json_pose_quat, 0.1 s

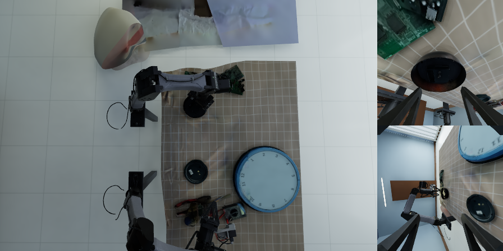R 394 -222 243, 31 89 -33, -1 -34 -94, 80. L 343 251 91, -12 -17 -98, 76 -66 2, 76. Camera 291 49 1027, 0 8 -100, 100 0 0
{"right": {"position": [0.394, -0.222, 0.243], "rotation": [0.566, -0.810, 0.094, -0.126], "gripper": 0.080}, "left": {"position": [0.343, 0.251, 0.091], "rotation": [0.052, 0.905, 0.412, -0.091], "gripper": 0.076}}

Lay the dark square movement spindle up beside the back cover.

{"right": {"rotation": [0.566, -0.809, 0.094, -0.126]}, "left": {"position": [0.334, 0.246, 0.067], "rotation": [0.048, 0.904, 0.408, -0.123]}}
